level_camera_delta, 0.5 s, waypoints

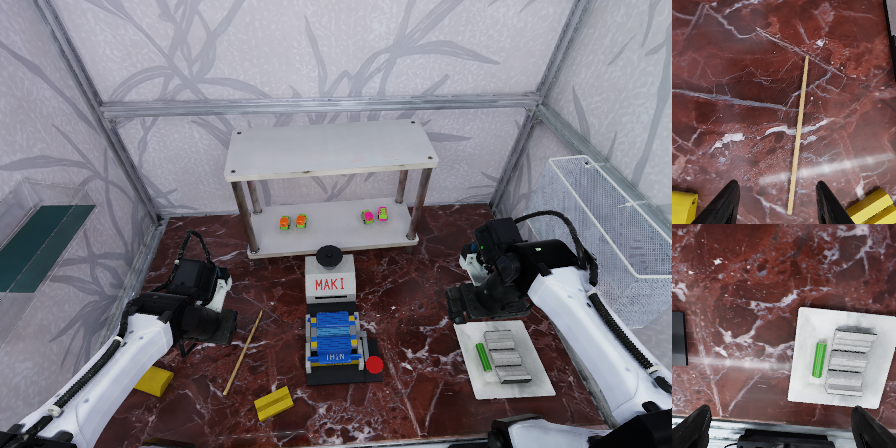R 283 638 366, -3 98 22, 99 0 13, 89. L -251 701 365, 6 92 39, 99 -1 -12, 50. Camera 828, 0 72 70, 100 0 0

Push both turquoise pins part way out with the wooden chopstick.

L532575531523512497472
